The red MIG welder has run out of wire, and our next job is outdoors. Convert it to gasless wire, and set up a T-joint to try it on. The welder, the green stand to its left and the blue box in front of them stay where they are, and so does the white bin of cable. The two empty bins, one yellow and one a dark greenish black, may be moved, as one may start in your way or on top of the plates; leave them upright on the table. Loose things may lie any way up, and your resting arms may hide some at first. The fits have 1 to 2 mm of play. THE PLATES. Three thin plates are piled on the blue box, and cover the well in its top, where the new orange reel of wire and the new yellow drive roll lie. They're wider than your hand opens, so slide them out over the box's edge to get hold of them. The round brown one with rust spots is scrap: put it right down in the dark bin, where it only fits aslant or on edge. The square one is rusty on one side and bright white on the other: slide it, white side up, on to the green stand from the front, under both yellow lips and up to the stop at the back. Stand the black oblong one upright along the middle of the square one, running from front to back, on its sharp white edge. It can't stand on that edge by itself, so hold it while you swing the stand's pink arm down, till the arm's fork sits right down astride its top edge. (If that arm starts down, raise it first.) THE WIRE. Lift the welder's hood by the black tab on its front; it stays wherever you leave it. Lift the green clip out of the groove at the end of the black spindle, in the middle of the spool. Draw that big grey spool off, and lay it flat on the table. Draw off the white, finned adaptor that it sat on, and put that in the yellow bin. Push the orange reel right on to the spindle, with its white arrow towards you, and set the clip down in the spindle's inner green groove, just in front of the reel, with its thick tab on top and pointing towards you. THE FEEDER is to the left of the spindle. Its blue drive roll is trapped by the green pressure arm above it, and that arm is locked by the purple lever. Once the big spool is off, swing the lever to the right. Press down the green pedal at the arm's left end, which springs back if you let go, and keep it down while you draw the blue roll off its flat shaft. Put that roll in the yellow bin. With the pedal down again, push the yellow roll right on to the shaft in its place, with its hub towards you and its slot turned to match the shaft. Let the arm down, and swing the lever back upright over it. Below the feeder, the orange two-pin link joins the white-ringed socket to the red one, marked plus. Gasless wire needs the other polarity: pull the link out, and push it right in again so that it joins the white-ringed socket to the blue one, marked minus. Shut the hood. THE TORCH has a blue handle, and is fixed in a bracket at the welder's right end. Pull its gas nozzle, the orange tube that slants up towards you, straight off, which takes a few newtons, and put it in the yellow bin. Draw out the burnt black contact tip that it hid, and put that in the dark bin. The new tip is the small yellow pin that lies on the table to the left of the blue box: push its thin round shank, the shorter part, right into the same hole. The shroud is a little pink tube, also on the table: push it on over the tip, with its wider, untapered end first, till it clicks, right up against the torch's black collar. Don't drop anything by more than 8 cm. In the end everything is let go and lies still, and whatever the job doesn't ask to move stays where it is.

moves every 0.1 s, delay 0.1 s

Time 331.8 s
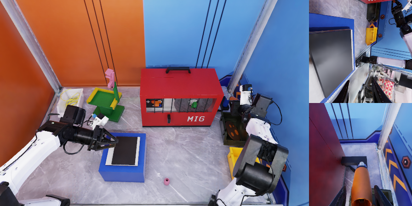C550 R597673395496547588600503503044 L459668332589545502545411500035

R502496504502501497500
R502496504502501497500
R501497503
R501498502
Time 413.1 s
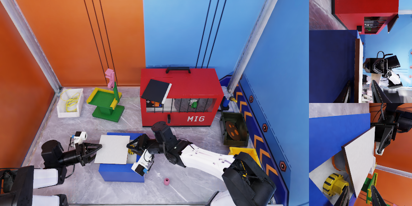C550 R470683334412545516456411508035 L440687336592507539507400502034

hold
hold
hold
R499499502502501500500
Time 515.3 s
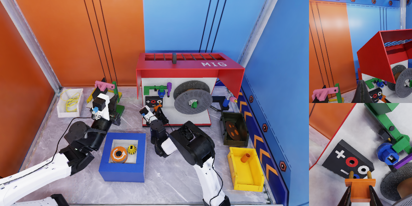C550 R501692397502504600573432502027 L462625359535475590594511466000

R502512499500501482490 L467519506495502502500
R501512499500500485490 L475512503497502500500
R501511499500500485490 L478511502496503500500
R501511499500500484490 L476514503495502500500
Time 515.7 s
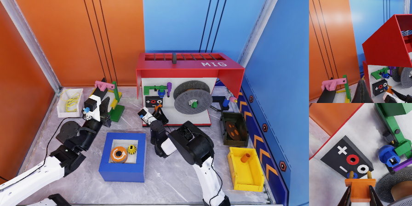C550 R502692397503504600563422501027 L453632361536481591593513466000

R502512498500501482490 L467520505494500500500
R501512498500500485490 L476513502495501499500
R501512498500500485490 L478513501495501499500
R502512499500500484490 L476514501494501498500
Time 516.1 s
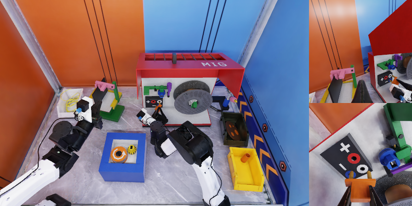C550 R502693397504503600552415500027 L444639363535488593593513466000

R502513498500501482490 L466519502493498498500
R502514498499501485490 L474513501495499498500
R502513498499501484490 L476512499495499498500
R502512498499501483490 L474513498494499497500
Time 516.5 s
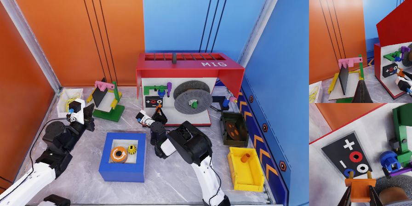C550 R502693397504502600540408500027 L434646364533496594594510468000

R502512498500501482490 L467517498493497497500
R502513498499500485490 L476512498495498497500
R502513498499500485490 L481510498496498497500
R502512498499501485490 L483508497497499497500
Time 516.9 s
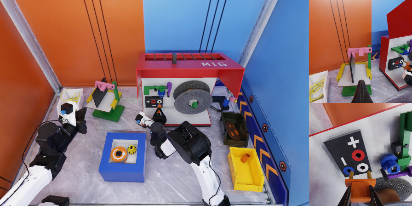C550 R502694397505501600528404500027 L425651364529502596595507471000

R502512498500501485490 L479506497497497497500
R502513498499501486490 L481504497498497497500
R501513499499500490490 L490499498499499497500
R501511499499500491490 L492499498500499498500
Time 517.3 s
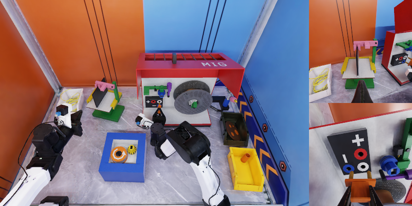C550 R503694397506501600515401500027 L419656364527508596596504473000

R501511499500500491490 L492499498500498498500
R501512499500500491490 L490499498500497498500
R501512499500500491490 L489498498500497498500
R501512499499500493490 L491496498501498498500
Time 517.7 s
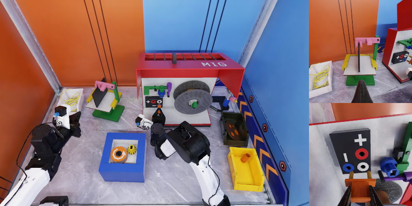C550 R503694397506500600509400499027 L417658363526510596596502474000

R502510501499500494490 L494495499
R503510504499501494490 L497494499
R504510505500501495490 L498493499502499499500
R502510505500500496490 L497493500503498499500
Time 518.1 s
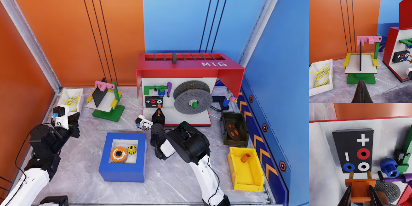C550 R503695396506500600503400500027 L416659363526511596597501474000

R501510504 L497492500503498499500
R500507504 L497493500503498499500
R500506504 L497493500503498499500
R500505504 L497494500
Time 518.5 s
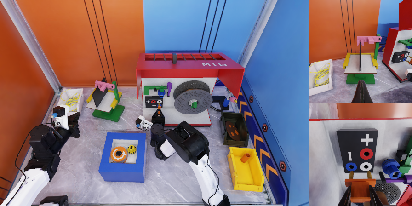C550 R503696396506501600501400501027 L416659363526510596597501474000

R501506504 L497495501
R501505503 L498496501
R501502502 L498498501
hold
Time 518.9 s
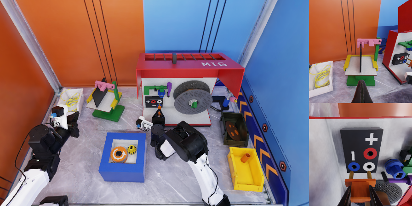C550 R503698397507501600500400501027 L415657363525508596597501475000

R498498501
hold
hold
R499502500
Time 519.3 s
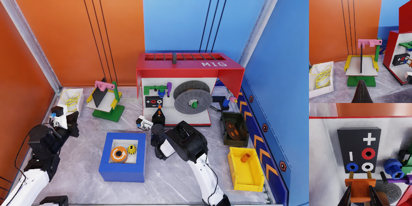C550 R503697398507499600501400499027 L415657363525508597597501475000

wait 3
R500501502499501500490
R501500504499503500490
R501500506499504500490
R502502507498505499490
R503505504498504498490
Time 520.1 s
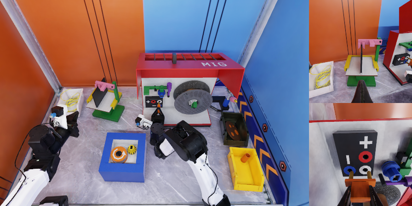C550 R502695399507498600502400498028 L415657363525508597597501475000

R504507502497504498490
R505507500497503498490
R504505500497503498490
R504504500498502499490
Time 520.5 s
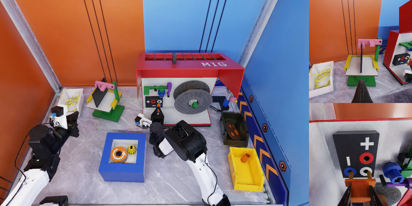C550 R502696400508498600501400498028 L415657363525508597597501475000

R504504500498502499490
R503503500
R503502500
R502501500
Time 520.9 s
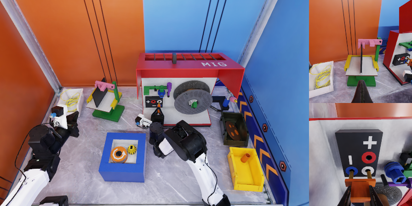C550 R503697400509500600500400500028 L415657363525508597597501475000

hold
hold
R500499502
R500499504
R500499503
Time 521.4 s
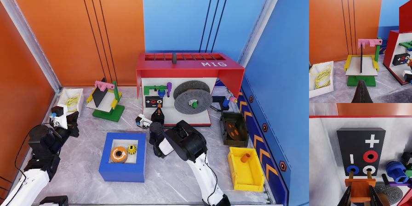C550 R503697400510500599500400500028 L415657363525508597597501475000

R499499502
R498500501
R498500501
R498500501
R498500501
R498500500
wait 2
R499501502
R499501503
R499501503
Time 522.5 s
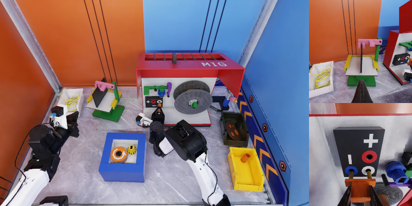C550 R503697401511500599500400500028 L415657363525508597597501475000

R500501502
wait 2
R500501502
R500501504
R499500503
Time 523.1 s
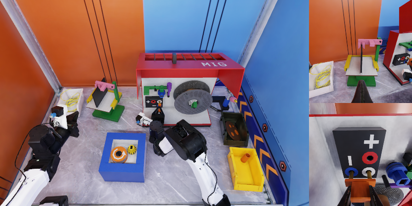C550 R503697402511500599500400500028 L415657363525508597597501475000

R499500502
hold
hold
R500500503
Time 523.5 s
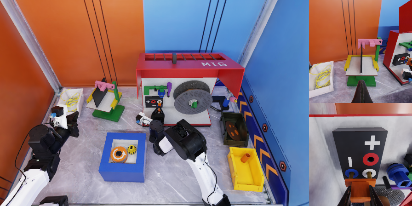C550 R503697402511500599500400500028 L415657363525508597597501475000

R500500505
R500500504
R500500502
hold
hold
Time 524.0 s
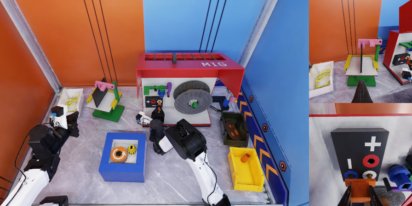C550 R503697404511500599500400500028 L415657363525508597597501475000

R500500503
R500500505
R500500508
R500500508
R500500508
R500500508
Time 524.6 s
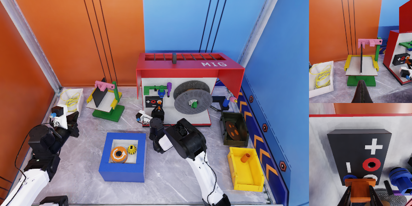C550 R503697406511500599500400500028 L415657363525508597597501475000

R500500506
R500500505
R500500504
R500500504
R500500505
R500500505
R500500504
R500500504
R500500505
R500500505
R500500504
R500500504
R500500504
R500500505500500499514
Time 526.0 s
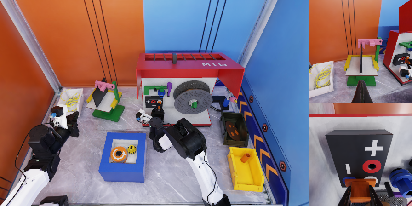C550 R503697406511500599500400500028 L415657363525508597597501475000

R500500505500500499514
R500500504500500499510
R500502500
R500503499
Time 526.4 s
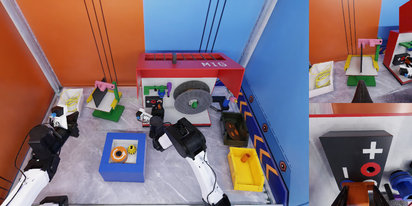C550 R503696408511499599501400499040 L415657363525508597597501475000

R500503499
R498502488497500499500
R497501477495499499500
R499496469494499500500
R501483466496500504500
R507471471499501508500
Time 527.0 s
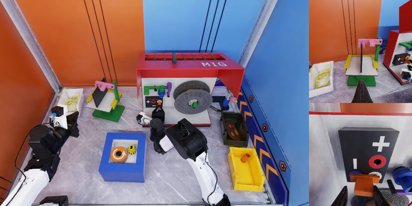C550 R504699403509505599498400505040 L415657363525508597597501475000

R514460476502503513500
R522448479505504519500
R526441478506504523500
R532441477507503526500
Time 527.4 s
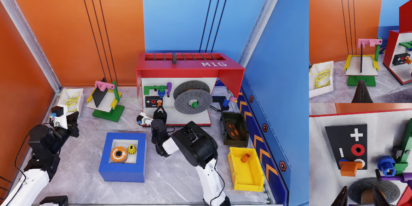C550 R505691396508506599505400506040 L415657363525508597597501475000

R535445476508503528500
R536454474507502528500
R533462473507500528500
R531469473506499529500
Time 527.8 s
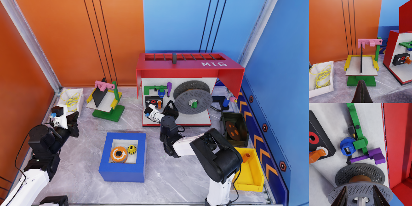C550 R516673390511501599529404498040 L415657363525508597597501475000

R531473474507498529500
R529479475507498530500
R528484475506497530500
R525491478506497530500
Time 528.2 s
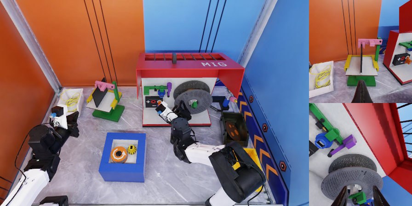C550 R527664382512498599556417492040 L415657363525508597597501475000

R524495480506496530500
R521502484505496530500
R520506486505495531500
R517510490505495532500
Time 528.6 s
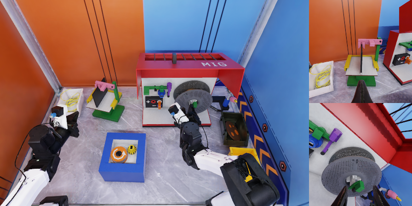C550 R536664378511498599575435490040 L415657363525508597597501475000

R516512494505494532500
R513514498505494532500
R511515502505494530500
R505512501504494525500
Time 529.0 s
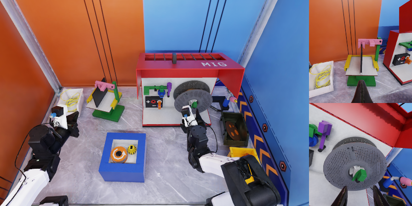C550 R543671377510502600590457492040 L415657363525508597597501475000

R504507501505494522500
R503500500506494520500
R504500500506495519500
R503501499505495516500
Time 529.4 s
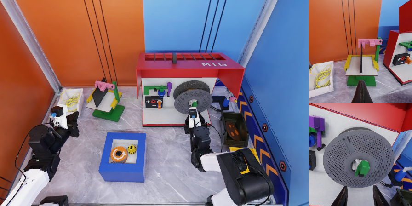C550 R546677379506505600597475496040 L415657363525508597597501475000

R500497498505496512500
R501493496505496513500
R503491495506496514500
R505491495506496513500
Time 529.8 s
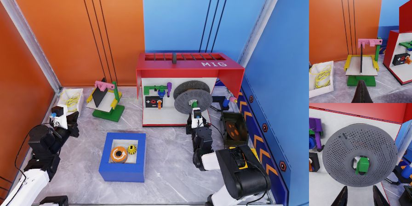C550 R547679380502505600599486499040 L415657363525508597597501475000

R504488493506497512500
R502486493506496511500
R500487493506497508500
R500486493506498506500
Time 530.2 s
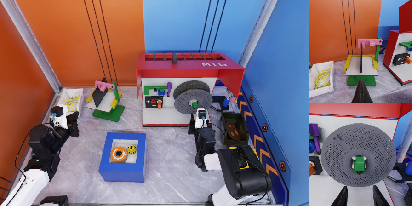C550 R549679380500504600600495501040 L415657363525508597597501475000

R498485494506499504500
R499485494506499503500
R499485494506500502500
R500486494506500502500
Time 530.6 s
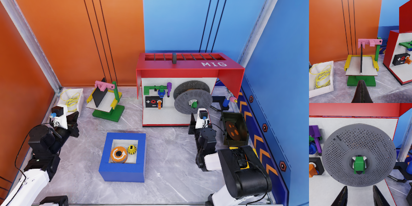C550 R549679379498504600600498502040 L415657363525508597597501475000

R500487495505500502500
R500492497503500501500
R500496499
hold
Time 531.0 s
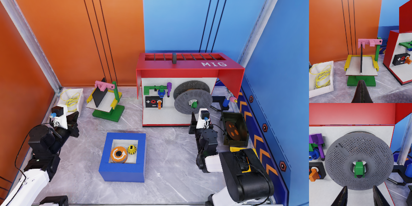C550 R549675378498499600600500502040 L415657363525508597597501475000

hold
R499502500
R500502500
R500502500
R501502500
hold
R500502500
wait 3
R499501510500500500494
R499501519500500500494
R499501520
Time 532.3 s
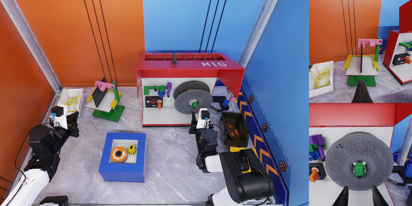C550 R549676379498500600600500502036 L415657363525508597597501475000

R498496522
R498494520
R498494521
R499497520
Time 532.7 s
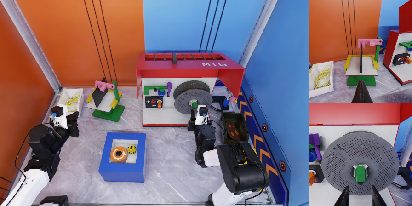C550 R548676384498500600600500502035 L415657363525508597597501475000

R500499515
R500499513
R500499513500499499500
R500499515
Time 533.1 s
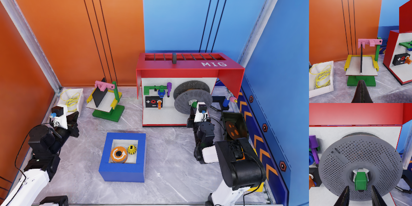C550 R548675387498499600600500502035 L415657363525508597597501475000

R499500515
R499501514
R499502511
R499502508
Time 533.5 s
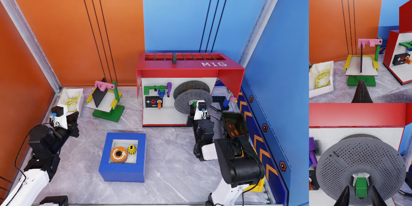C550 R548675390498499600600500502035 L415657363525508597597501475000

R500502507
R500501506
R500501506
R500501506
R500501505
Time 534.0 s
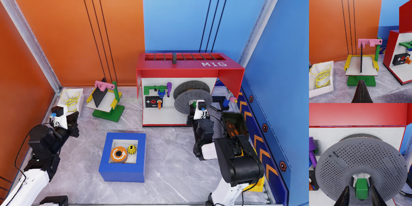C550 R548675390497499600600500503035 L415657363525508597597501475000

R500501504
hold
hold
hold
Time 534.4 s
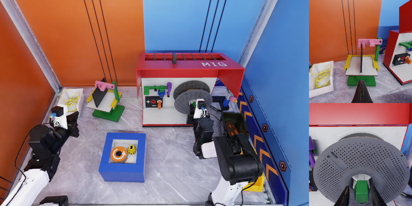C550 R548675392497499600600500503035 L415657363525508597597501475000

R500499500500500500474
R500499500500500500474
R500499500500500500486
R498499499500500500494
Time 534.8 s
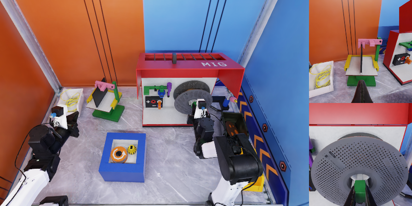C550 R548676392498499600600499502015 L415657363525508597597501475000

R498499499500500500494
R499499499500500500494
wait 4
R500493500
R500488499
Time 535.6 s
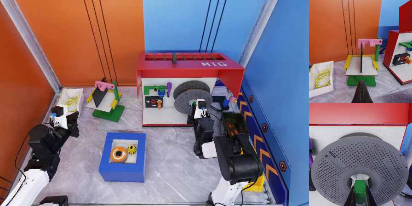C550 R548676392498500600600499502015 L415657363525508597597501475000

R499482499
R497477499
R497474499
R498475499
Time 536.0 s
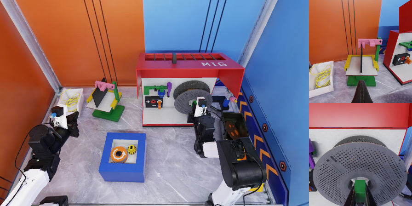C550 R548672392497502600600499503015 L415657363525508597597501475000

R499483500
R500491500
R500495501
R499495500
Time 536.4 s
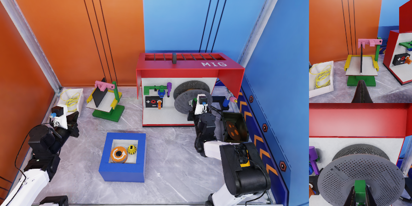C550 R548669391497501600600499503015 L415657363525508597597501475000

R499493500
R500492500503500501490
R500492500503500501490
R500492500503500501490
